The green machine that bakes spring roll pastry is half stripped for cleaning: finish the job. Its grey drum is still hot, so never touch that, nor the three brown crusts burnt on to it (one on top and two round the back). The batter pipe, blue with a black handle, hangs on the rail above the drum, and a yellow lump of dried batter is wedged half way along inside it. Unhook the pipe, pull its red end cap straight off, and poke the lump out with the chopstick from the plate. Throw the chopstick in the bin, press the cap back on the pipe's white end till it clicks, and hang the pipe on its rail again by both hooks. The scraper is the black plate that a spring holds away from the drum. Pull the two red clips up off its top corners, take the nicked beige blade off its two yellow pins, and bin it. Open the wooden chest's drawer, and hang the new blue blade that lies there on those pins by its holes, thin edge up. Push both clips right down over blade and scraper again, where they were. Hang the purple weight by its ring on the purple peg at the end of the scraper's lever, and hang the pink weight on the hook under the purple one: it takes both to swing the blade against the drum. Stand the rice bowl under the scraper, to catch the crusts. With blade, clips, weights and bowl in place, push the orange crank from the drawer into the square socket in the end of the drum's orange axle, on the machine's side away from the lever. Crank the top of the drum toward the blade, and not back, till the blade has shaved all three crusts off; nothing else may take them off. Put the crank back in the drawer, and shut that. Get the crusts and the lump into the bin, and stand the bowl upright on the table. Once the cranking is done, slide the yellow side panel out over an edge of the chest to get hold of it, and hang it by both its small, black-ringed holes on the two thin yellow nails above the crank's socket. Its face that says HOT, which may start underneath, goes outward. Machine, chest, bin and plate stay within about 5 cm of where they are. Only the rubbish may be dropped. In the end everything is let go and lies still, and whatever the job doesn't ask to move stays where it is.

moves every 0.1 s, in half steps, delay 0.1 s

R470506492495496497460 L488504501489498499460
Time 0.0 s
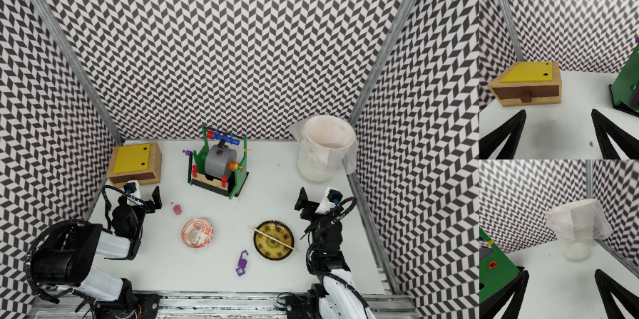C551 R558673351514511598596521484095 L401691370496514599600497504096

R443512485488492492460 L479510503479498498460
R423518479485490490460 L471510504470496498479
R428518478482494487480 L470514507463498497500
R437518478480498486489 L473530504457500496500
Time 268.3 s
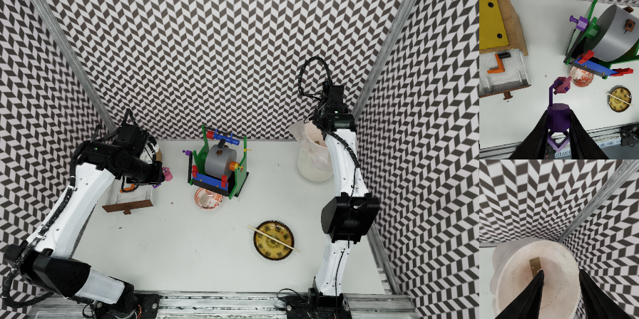C551 R580638411546551573587456476050 L427657357518591538598483494028

L517452555499476448490
L522458558496476446490
L525466562490478444490
L525466562490478444490
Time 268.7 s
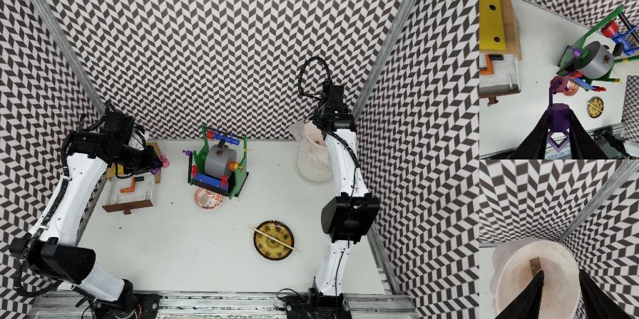C551 R580638411546551573587456476050 L426651366531586541592462508028

L527466563488480443490
L526464560487480442490
L527462563488482440490
L526462560486482439490
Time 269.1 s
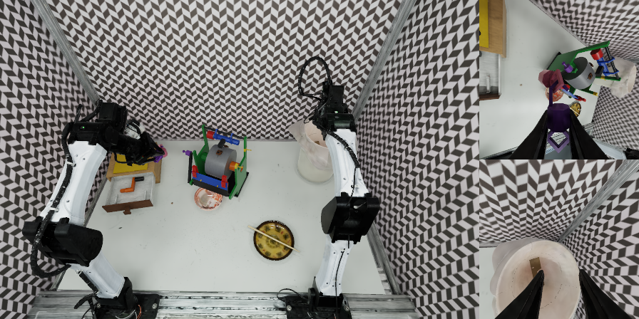C551 R580638411546551573587456476050 L427649376545579541579443523028

L526464560483486440490
L525462562483488440490
L526468560481488439490
L527478554477490439490
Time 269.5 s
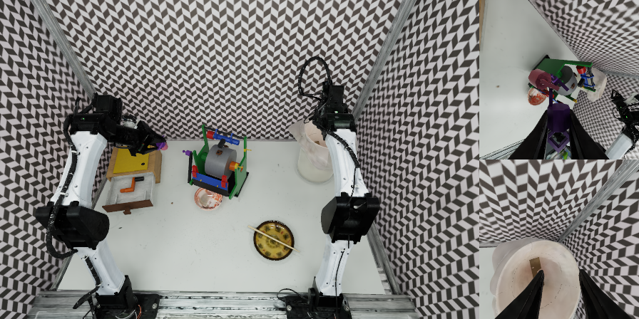C551 R580638411546551573587456476050 L427646387559569542560428535028

L526488551472492439490
L525494553471492441490
L522516549468494444490
L523532543464496446490
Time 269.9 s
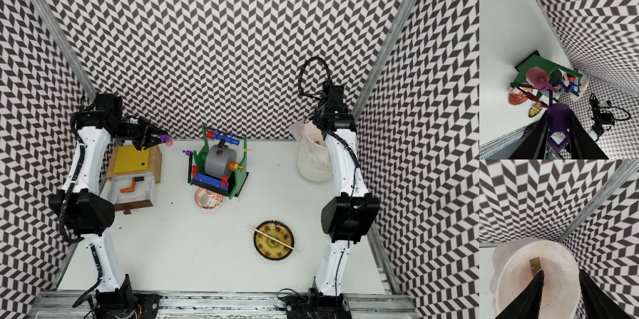C551 R580638411546551573587456476050 L428649396571559538538422550028

L522548536463498453490
L521558529462500456490
L518552518467502463490
L517560515464502464490
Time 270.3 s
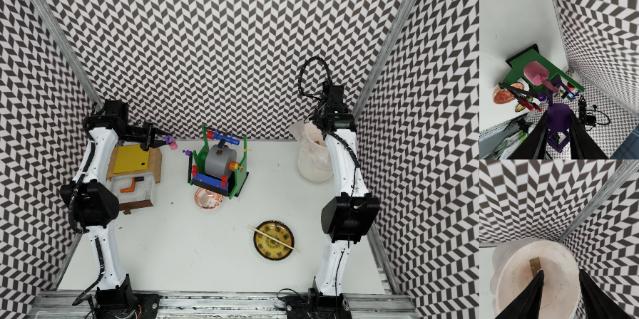C551 R580638411546551573587456476050 L430659402579553532522427564028

L516566513463502466490
L515562510464502469490
L514558507466502470490
L513546504468502470490
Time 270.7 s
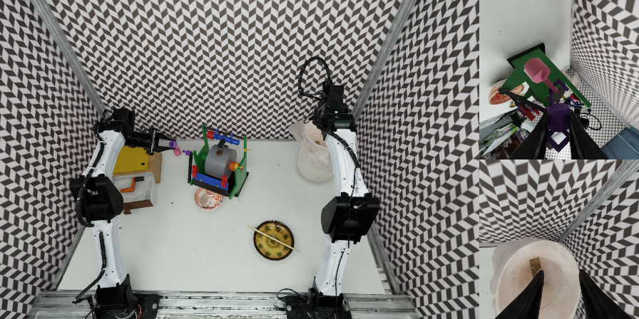C551 R580638411546551573587456476050 L430671405583550526515436575028

L513522500478502473490
L524500492485502477490
L535484484492504480490
L540480478494504481490
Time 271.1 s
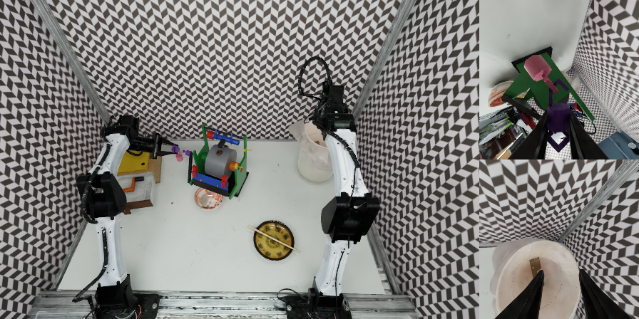C551 R580638411546551573587456476050 L430679407585548522511443581028

L535466479497504483490
L538446479503504486490
L538434481507506486490
L538438477505506485490
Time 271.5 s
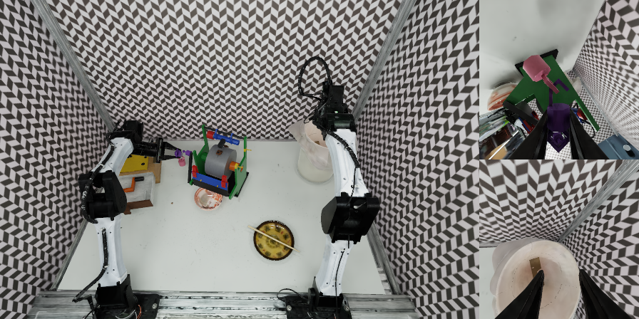C551 R580638411546551573587456476050 L432684406585548521509446584028

L538446477503506486490
L537454476500504487490
L531454478500504487490
L526452479500504487490
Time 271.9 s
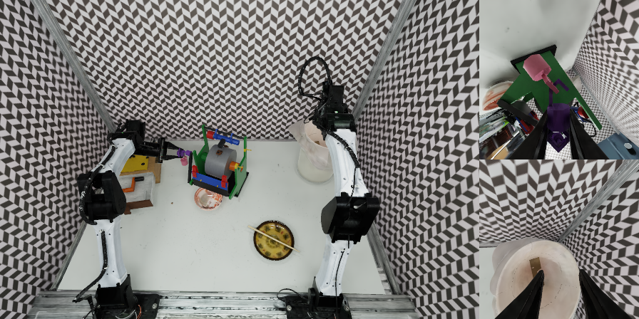C551 R580638411546551573587456476050 L435683405586547522509445583028

L521448484502504487490
L520450483502506487490
L520452483502506487490
L519452480501506489490
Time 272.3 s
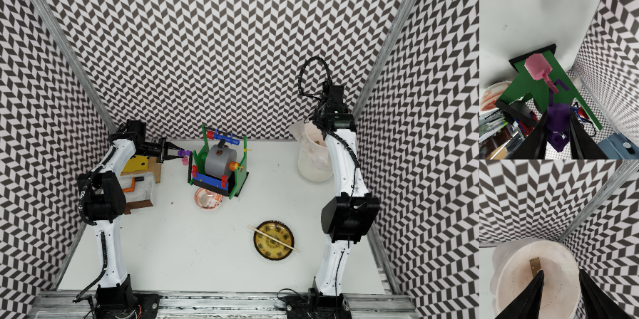C551 R580638411546551573587456476050 L436683405586546522509444583028

L518454482501506489490
L514464485500504491490
L510480489499504493490
L504496497
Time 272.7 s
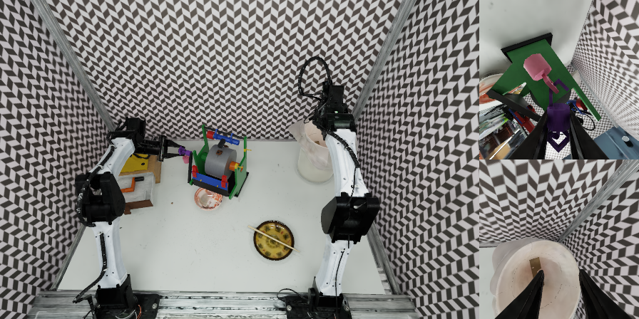C551 R580638411546551573587456476050 L438677403588543521508443582028

L500506500
L496510503
L497508505
L497508505
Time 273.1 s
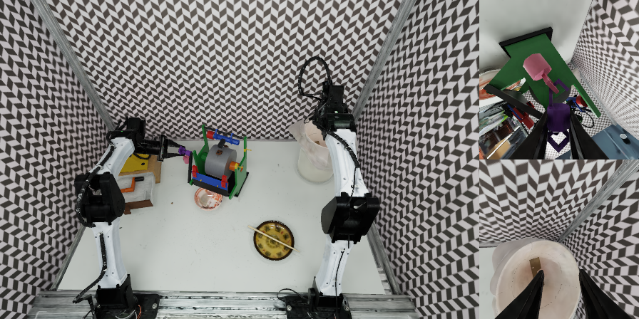C551 R580638411546551573587456476050 L438676402589542520508444582028

L497508505
L497510505
L497510505
L497510505
L498510504
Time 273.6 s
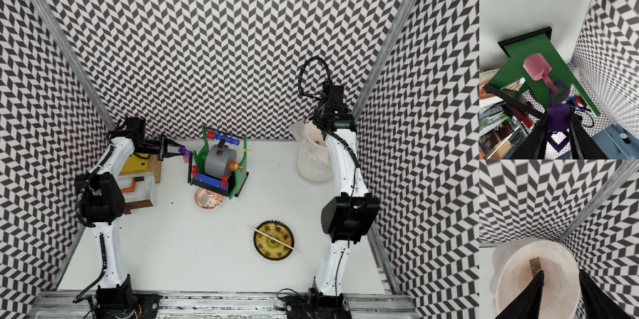C551 R580638411546551573587456476050 L438675402589542520508443582028

L499514502
L499514502
L499514502
L499510502
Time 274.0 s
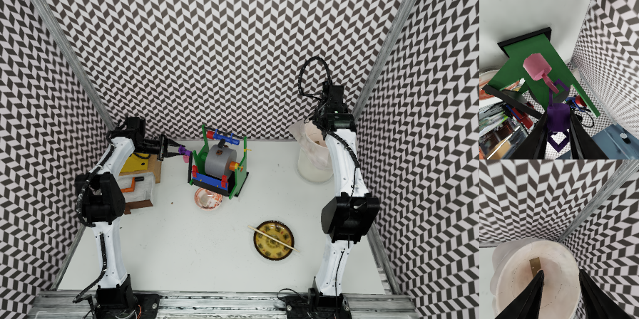C551 R580638411546551573587456476050 L438676403589542520508443582028

L504502496
L509498491
L513498488500502500490
L517494484
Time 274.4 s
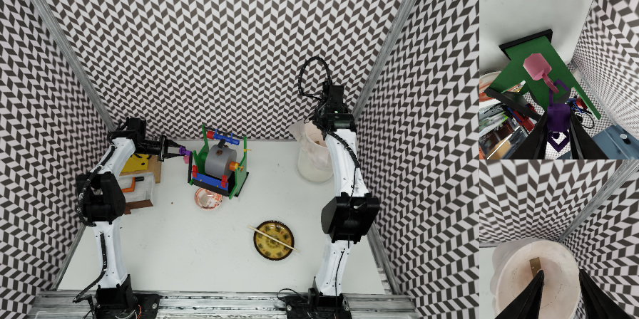C551 R580638411546551573587456476050 L439678403589542520508444582028

L521486484500504500490
L524484483
L518480487
L521480484500504500490
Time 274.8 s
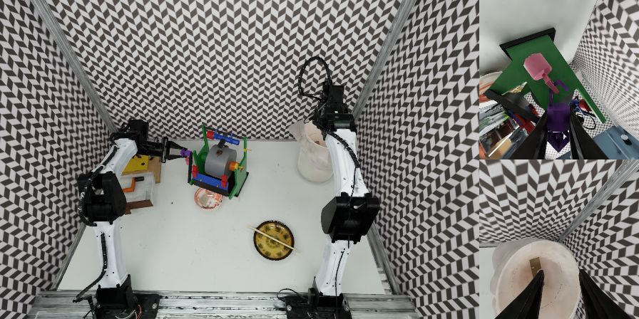C551 R580638411546551573587456476050 L440679402589542518509444583028

L525480481
L525480481
L525480481
L525480481
L525480481
L525480481
L525480481
L524480483
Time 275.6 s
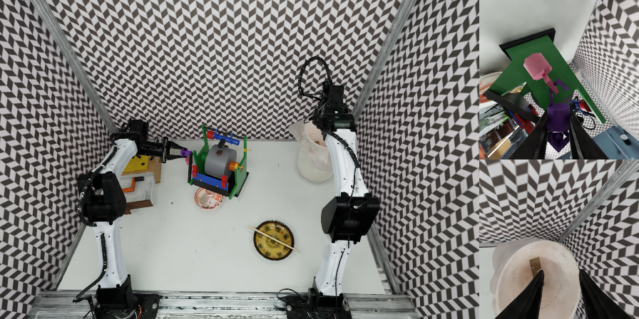C551 R580638411546551573587456476050 L440679402589542519509444583028

L524480483500506500490
L524480483500506500490
L518480487
L509480491503504499490
L504480493504502497490
L499480497
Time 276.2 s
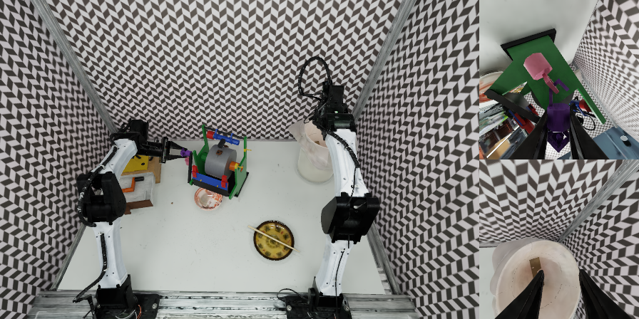C551 R580638411546551573587456476050 L440679402589542519509445583028

L496480498
L491480500504500496490
L485478504504500496490
L481478506504498496490
L482478504504498496490
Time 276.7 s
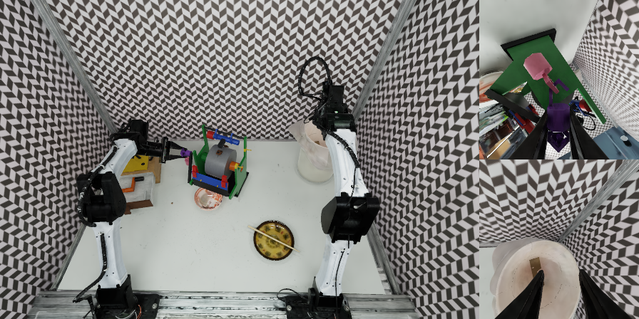C551 R580638411546551573587456476050 L440679402589542519509445583028

L481480506504498496490
L484480505504498496490
L484480505504498496490
L484482505504498496490
L484482505504498496490
L487482504504500496490
L488484505
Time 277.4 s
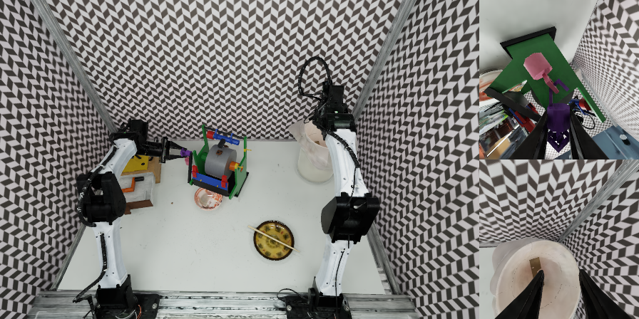C551 R580638411546551573587456476050 L440678401589541519508445583028

L489488504
L495500502
L500506500
L501506498
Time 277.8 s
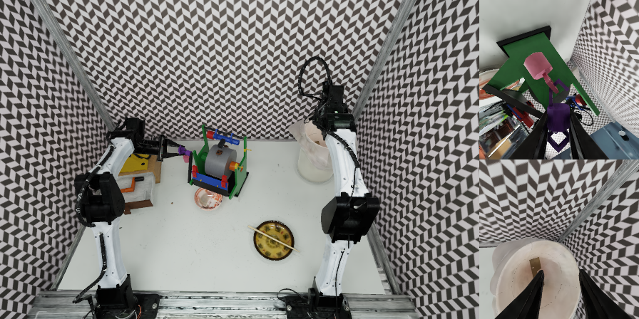C551 R580638411546551573587456476050 L438675402590540520507443582028

L503506499
L502506501
L502506501
L502506501
L500506500
L500506500
L508506497
L514506494499502502490
L512506495
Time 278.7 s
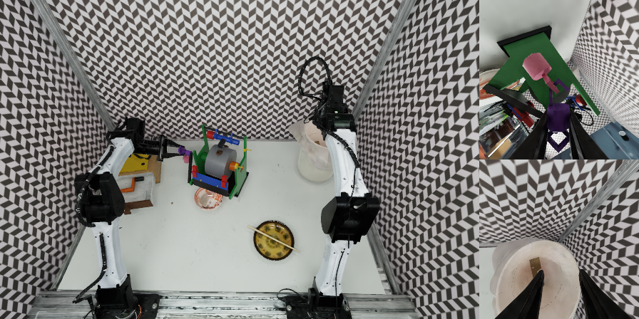C551 R580638411546551573587456476050 L438676402590540520507443582028

L515504492
L518504491497504501490
L518502491
L519498489
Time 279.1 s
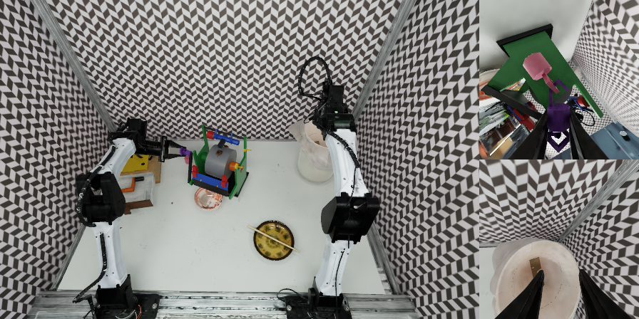C551 R580638411546551573587456476050 L440677401590540518508443582028

L521498490499504502490
L518498491
L513498491
L508498493
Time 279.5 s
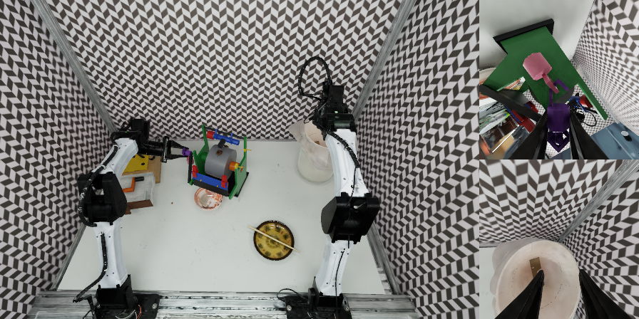C551 R580638411546551573587456476050 L442677401590540517510443582028

L504498496
L504498496
L504498496
L503498495
L502498496
hold
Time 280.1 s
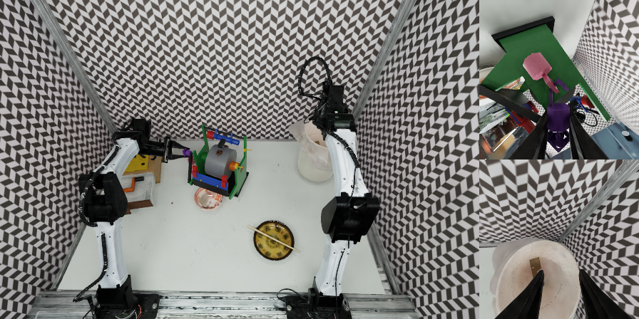C551 R580638411546551573587456476050 L443677400590540516511444582028

L498496499
L498494499
L500504504
L503514508500500500490
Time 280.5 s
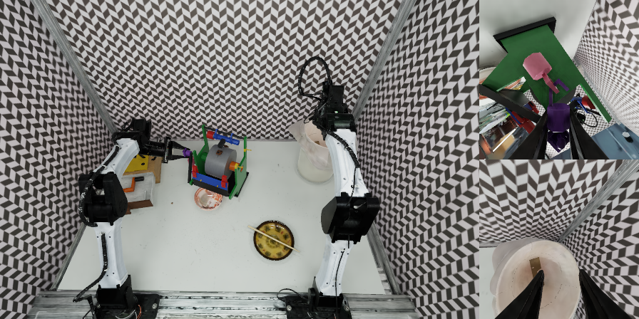C551 R580638411546551573587456476050 L443677400590540516511444582028

L508522520
L512528533503502499490
L517536542504504500490
L518546549504504500490
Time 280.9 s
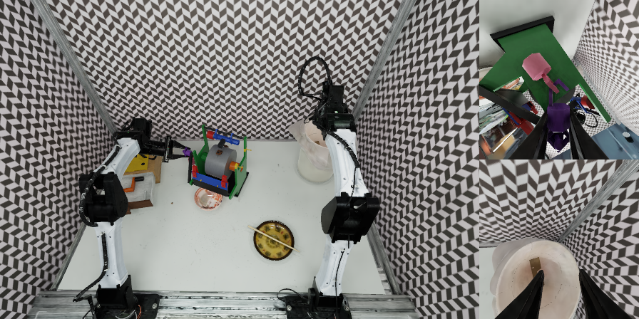C551 R580638411546551573587456476050 L444676401590540516511443581028

L512552539
L510554534
L507552530500502500490
L509550531
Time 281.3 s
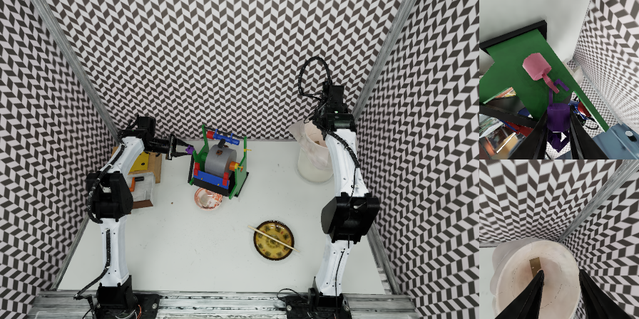C551 R580638411546551573587456476050 L446678405590540516512441580028

L506548528
L506548528
L506550528
L505552530500502500490
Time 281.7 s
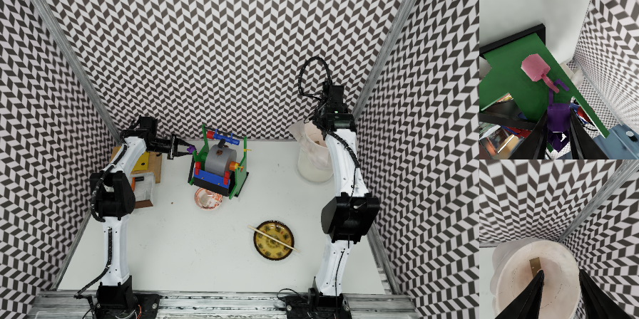C551 R580638411546551573587456476050 L447680407590540515512441580028

L507552530
L505548525
L502542519
L502538514
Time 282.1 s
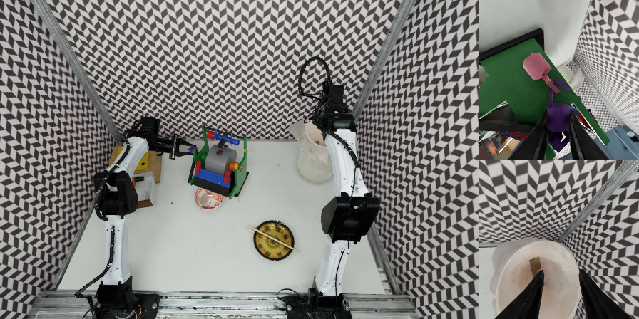C551 R580638411546551573587456476050 L448682409591540515513440579028

L502538514
L502538514
L502538514
L500536513
L500526509
